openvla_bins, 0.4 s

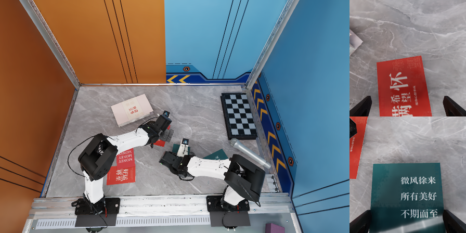R 28 212 990, 0 -7 100, 98 22 1, 90. L -72 76 1056, 12 -6 99, 91 40 -9, 94. Camera 991, 2 -53 -85

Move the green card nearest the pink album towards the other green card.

132 131 128 125 133 125 233 128 129 129 127 128 128 255
